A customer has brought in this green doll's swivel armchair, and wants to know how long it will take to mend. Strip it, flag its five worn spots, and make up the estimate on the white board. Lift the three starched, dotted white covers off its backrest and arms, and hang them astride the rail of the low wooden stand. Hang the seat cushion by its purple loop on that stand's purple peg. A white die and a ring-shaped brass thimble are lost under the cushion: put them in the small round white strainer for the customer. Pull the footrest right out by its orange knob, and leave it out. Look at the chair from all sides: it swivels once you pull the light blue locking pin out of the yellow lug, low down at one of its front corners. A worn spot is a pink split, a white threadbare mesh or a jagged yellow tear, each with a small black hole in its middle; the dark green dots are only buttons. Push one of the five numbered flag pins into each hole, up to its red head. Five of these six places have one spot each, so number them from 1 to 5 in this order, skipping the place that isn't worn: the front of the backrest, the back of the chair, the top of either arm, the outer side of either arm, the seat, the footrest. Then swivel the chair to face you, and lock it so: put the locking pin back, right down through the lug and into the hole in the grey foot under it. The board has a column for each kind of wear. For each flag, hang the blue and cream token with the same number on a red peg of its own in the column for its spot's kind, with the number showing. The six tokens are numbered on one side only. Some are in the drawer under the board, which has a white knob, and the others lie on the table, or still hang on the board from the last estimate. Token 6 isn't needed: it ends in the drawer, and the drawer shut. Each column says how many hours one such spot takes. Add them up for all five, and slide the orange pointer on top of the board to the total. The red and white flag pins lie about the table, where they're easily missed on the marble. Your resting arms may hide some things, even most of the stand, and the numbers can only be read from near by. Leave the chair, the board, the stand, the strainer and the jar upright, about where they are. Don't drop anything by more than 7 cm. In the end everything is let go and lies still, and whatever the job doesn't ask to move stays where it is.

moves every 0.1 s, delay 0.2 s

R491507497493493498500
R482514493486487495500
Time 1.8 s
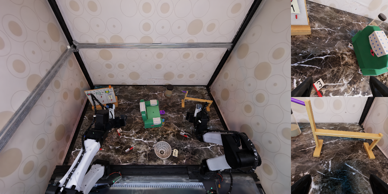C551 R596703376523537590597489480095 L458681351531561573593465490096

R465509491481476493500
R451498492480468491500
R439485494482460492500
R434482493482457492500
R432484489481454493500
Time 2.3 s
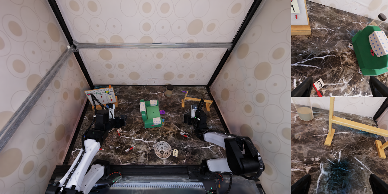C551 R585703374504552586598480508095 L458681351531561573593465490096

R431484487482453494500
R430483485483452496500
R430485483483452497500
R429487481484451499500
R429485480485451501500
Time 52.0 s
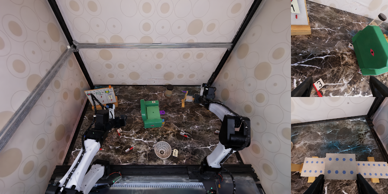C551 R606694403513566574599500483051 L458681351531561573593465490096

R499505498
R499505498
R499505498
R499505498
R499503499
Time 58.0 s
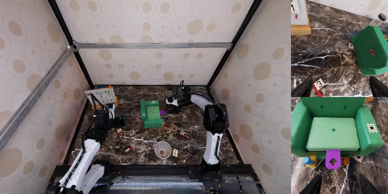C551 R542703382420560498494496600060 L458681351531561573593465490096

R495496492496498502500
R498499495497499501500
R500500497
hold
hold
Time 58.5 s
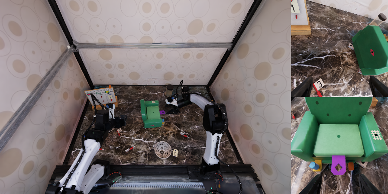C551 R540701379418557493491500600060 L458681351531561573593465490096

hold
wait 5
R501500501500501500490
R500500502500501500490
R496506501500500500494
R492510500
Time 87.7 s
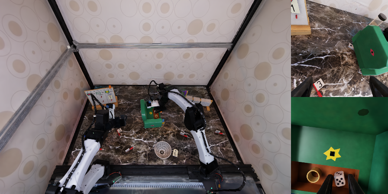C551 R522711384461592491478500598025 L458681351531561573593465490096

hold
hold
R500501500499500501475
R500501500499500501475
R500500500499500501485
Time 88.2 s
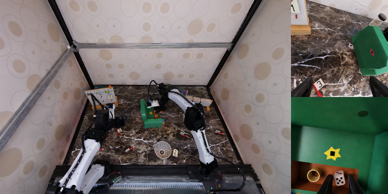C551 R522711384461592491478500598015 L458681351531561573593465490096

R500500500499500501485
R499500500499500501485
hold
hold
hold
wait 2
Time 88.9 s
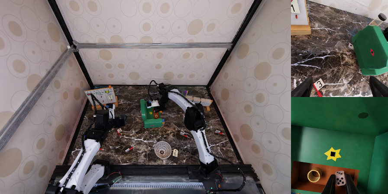C551 R522711383460591491477500597016 L458681351531561573593465490096

R500502500
R501503499
R501504499
R501504499
R501504499
R501504499
R500504499
R500503499
R501503499
R501503500
R500503500
R500503500
hold
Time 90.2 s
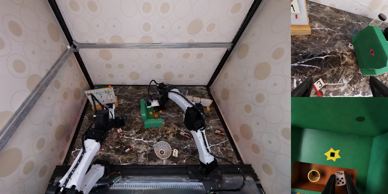C551 R521710384460591490477500597015 L458681351531561573593465490096

hold
hold
R502493496499499499490
R504488492497499497490
R508471484498498496490
R512458476500497496490
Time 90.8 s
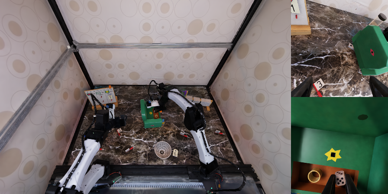C551 R522709383460591490477501597015 L458681351531561573593465490096

R518453462502495494490
R520444452506493494490
R520446442508491493490
R518455438509490493490
R516476436509490491490
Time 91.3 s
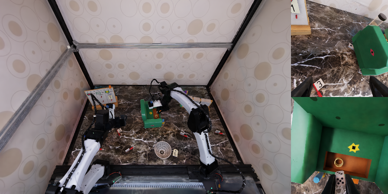C551 R526696370465593487472503596015 L458681351531561573593465490096

R514492436509489490490
R510505438510489490490
R507511441512489490490
R505514443513490491490
R504515444513491492490
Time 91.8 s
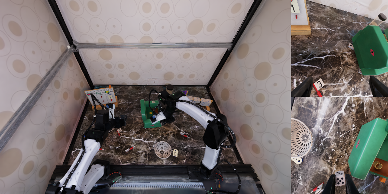C551 R531693341479597485455504589015 L458681351531561573593465490096

R501517447514492495490
R499520450514492498490
R497529469512494501490
R495536487509497503490
R495537502507501503490
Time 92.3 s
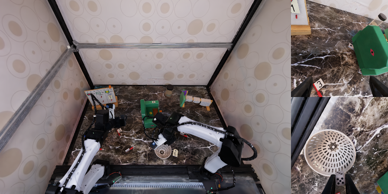C551 R531702314490599490438502579015 L458681351531561573593465490096

R497534507506502503490
R498528508505502501490
R501525506504502500490
R502518505504502499490
R506513503503502499490
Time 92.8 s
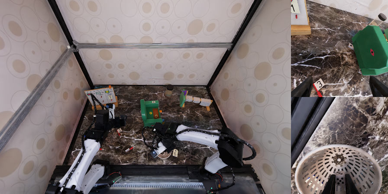C551 R531715313490599491438501578015 L458681351531561573593465490096

R505508503503502499490
R505505503503502499490
R504504503503501499490
R505504503503501499490
R505504503503501499490
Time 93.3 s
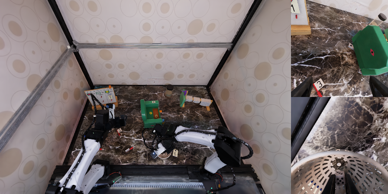C551 R531717312490599491438501578015 L458681351531561573593465490096

R505504503503501499490
R504502503503501499490
R502500503
R500498502
R500498501
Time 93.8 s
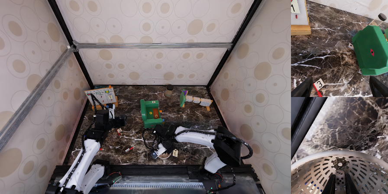C551 R533718313491599493438500579015 L458681351531561573593465490096

R500498500
R500498500
R500498500
R499498500
hold
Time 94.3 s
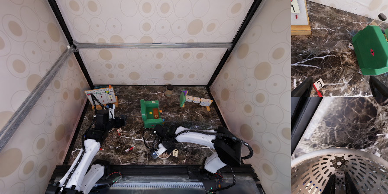C551 R533718313491599494439499579015 L458681351531561573593465490096

hold
hold
R500499500500500500514
R500499500500500500508
R500499500500500500506
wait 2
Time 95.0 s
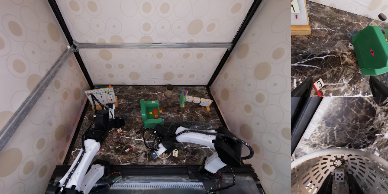C551 R533718313491599494439499579023 L458681351531561573593465490096

hold
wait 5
R504494497498500498512
R509488494497500496512
R510474493497500495507
R510462492497499496500
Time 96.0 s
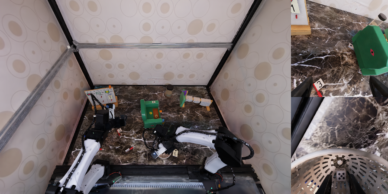C551 R534717313493599493439501579034 L458681351531561573593465490096

R507450501497500497500
R505444508496501498500
R500447522496504499500
R498453532495506500500
R495468542493510501500
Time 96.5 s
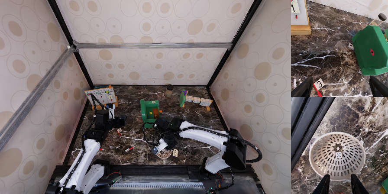C551 R532696317490599495441498581034 L458681351531561573593465490096

R491480548491513503500
R489492553491516504500
R486497555492517506500
R485502557492519507500
R484504558492520508500
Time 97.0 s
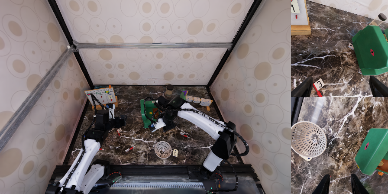C551 R529684340482598496459496591034 L458681351531561573593465490096

R482509563493520510500
R481513566495520511500
R482526558497516510500
R483537551498512509500
R487544532498507506500
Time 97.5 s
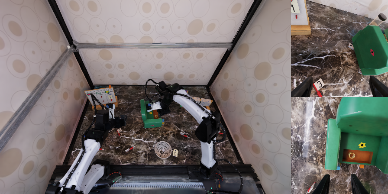C551 R525686366472596500485496599034 L458681351531561573593465490096

R488545521499503505500
R492538508498501503500
R495532502496500501500
R495521503497500502500
R495517503498500502500
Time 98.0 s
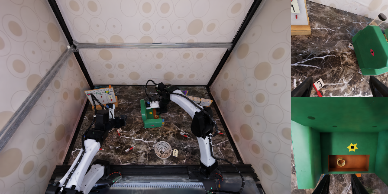C551 R524698372471596499491498600034 L458681351531561573593465490096

R496516502497500502500
R496516501497500502500
R496514501497500502500
R496514502497500502500
R497513502
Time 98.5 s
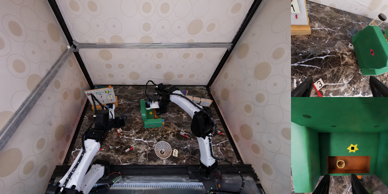C551 R523699372470595499491498600034 L458681351531561573593465490096

R498510501
R499505500
hold
hold
hold
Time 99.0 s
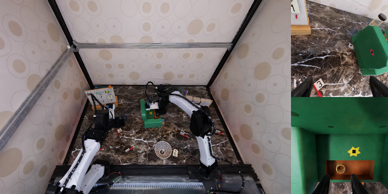C551 R523702372469595497491501600034 L458681351531561573593465490096

hold
R501505500
R501511501
R502515501
R501514503502499500500
R501512504
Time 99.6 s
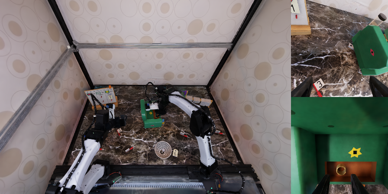C551 R523705372469595496491501600034 L458681351531561573593465490096

R500510504
R500508504
R500506504
R500506503
R500507502
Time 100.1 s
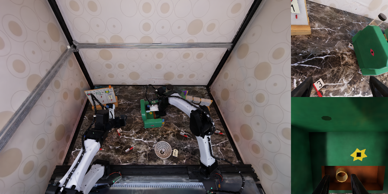C551 R523709372469595497492501600034 L458681351531561573593465490096

R501507502
R501505501
R500502502
R501502501
R501502501
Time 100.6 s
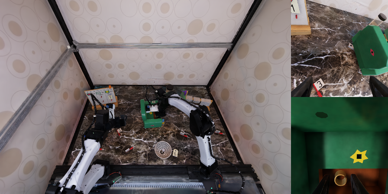C551 R523711373468595497492500600034 L458681351531561573593465490096

R501502501
R501502501
R501502500
hold
hold
hold
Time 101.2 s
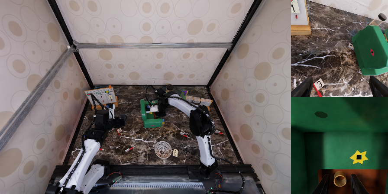C551 R523711373468595497491500600034 L458681351531561573593465490096

hold
R501500500500501499465
R501500501500501499465
R501500501500501499482
R501500501500500499482
R501500500500500499482
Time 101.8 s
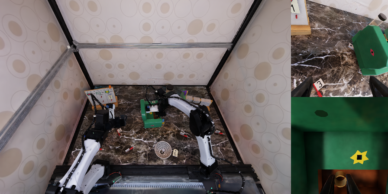C551 R523711373468595498491499600018 L458681351531561573593465490096

hold
hold
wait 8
R502494495497500499490
R506489489495500498490
R507468488495500497490
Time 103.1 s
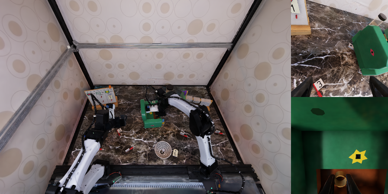C551 R523711373469595498491499600018 L458681351531561573593465490096

R506448489496500498490
R504438480500496498490
R504442466501493498490
R507460445501490495490
R502464435504487496490
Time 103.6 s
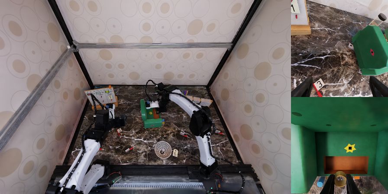C551 R525697372472596497490500600018 L458681351531561573593465490096

R501476428505486497490
R502487430505486498490
R504500432505487497490
R503507435506488498490
R501509436506489498490
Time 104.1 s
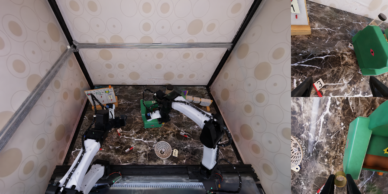C551 R527693344483598493472502596018 L458681351531561573593465490096

R500508437507490499490
R497510440507490502490
R495513442507490503490
R494523461505493505490
R492532479504496506490
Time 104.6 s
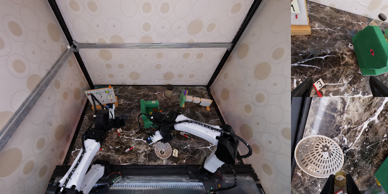C551 R528700317491599494454501589018 L458681351531561573593465490096

R494533494503499506490
R494530499502500506490
R494523500501501505490
R496521499500501503490
R499515498
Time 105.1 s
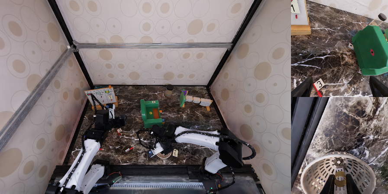C551 R529713311492600496450500587018 L458681351531561573593465490096

R501510496499500501490
R501505496
R500502496
R501501497
R501501497
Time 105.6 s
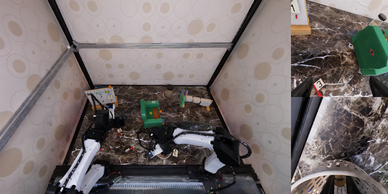C551 R529717311492600496450500587018 L458681351531561573593465490096

R501501497
R501501496
R501501496
R502501497
R502501497
R502501497
R502501498500501500514
R501499499500501500510
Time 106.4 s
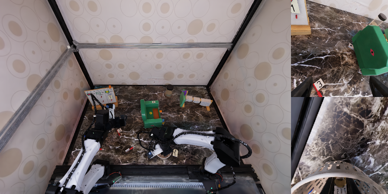C551 R529718310490599495450500587018 L458681351531561573593465490096

R499497501501501501508
R498496501
R498496501
R498496501
R498497501
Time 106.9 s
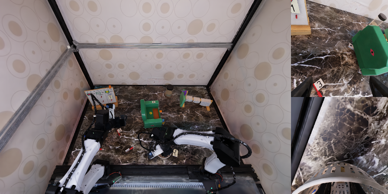C551 R530718310491599494451501587028 L458681351531561573593465490096

R498497501
R498498501
hold
hold
hold
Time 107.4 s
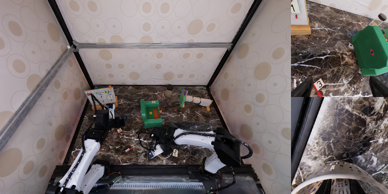C551 R529718310491599495451500587028 L458681351531561573593465490096

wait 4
R504494498499499498500 L503507491498506504460
R510488495497499496500 L507515482497512508460
R510473492496498496500 L512526466496522514460
R510461490495497497500 L516536452494530517472
R510458504492499503500 L518543444494535520482
R513463517489501508500 L518545441494536520495
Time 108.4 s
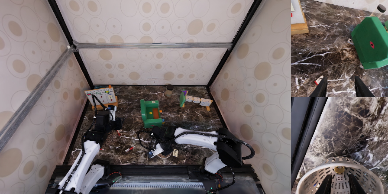C551 R529710310491599495451499587028 L460685345535565568594474477033

R520478537486506512500 L518546441494537520500
R523489549486509516500 L516545442495537520500
R523495552487510519500 L515542446496535518500
R520498553489510521500 L514540448497533516500
R514500555491510522500 L511533457497527513500
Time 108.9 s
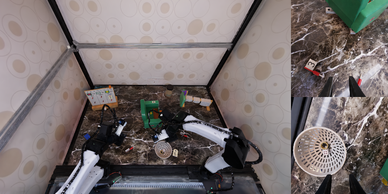C551 R537700328473596490465500594028 L467699325544577547578493438028

R510499558494511522500 L508528464498522511500
R504499559496511521500 L504521475498515508500
R499499559498510519500 L502516482498510505500
R495501550498507516500 L499510489498505503500
R494502541498506513500 L498508493498502502500
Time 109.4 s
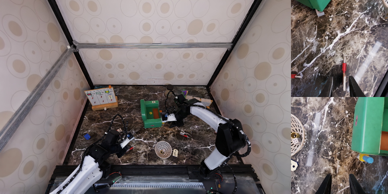C551 R544699353452588493485499599028 L472707313548581534557500418028

R495503527497503509500 L498507494498502502500
R497504517497502506500 L498507494498501502500
R498505508497501505500 L498507494498501502500
R499506503496501504500 L498507494498501502500
R499506501496500504500 L497506495
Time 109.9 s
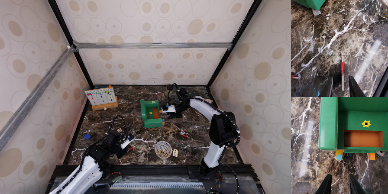C551 R543699365445584497490496599028 L472708313548581533556501417028

R499507501496500504500 L498503497
R499507501496500504500 L499502498
R499507500496501503500
R500506500497500503500
R499502500
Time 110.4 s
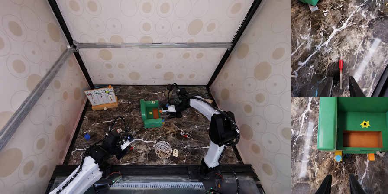C551 R543700365444583496491498600028 L472709312547582532555500417028

hold
hold
hold
hold
hold
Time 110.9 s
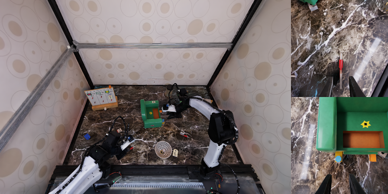C551 R543700365442581495491500600028 L472709312547583531555500417028

L500506500
L500512499499500500500
L500516499
L501513501
L502508503502500497500
L503505505502500497500
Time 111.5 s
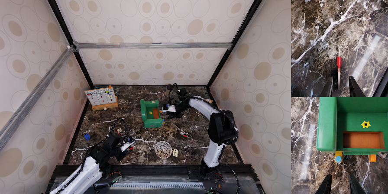C551 R543700365442581495490499600028 L471715310545584529555499417028

L504503505502500497500
L505502505502500497500
L505504504502500497500
L504505504
L503503504
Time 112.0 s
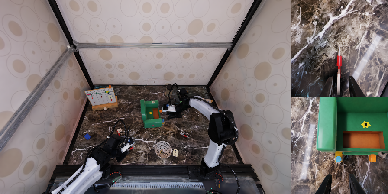C551 R543700365442581495490499600028 L471718310546584530556499417028

L504500504
L504497504
L504497503
L503498503
L503498503
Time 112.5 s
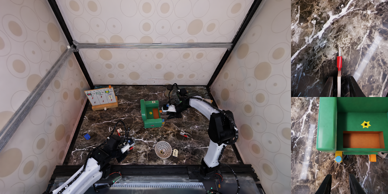C551 R543700365442581495490499600028 L471719310546583530556500417028

L503498502
L502499501
hold
hold
hold
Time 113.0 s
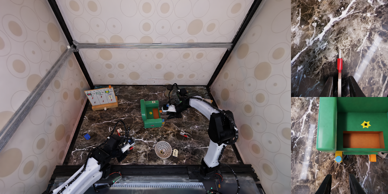C551 R543700365442581495490499600028 L472719311547582531555499417028

hold
hold
L500500500500500500472
L500500500500500500472
L500500500500500500490
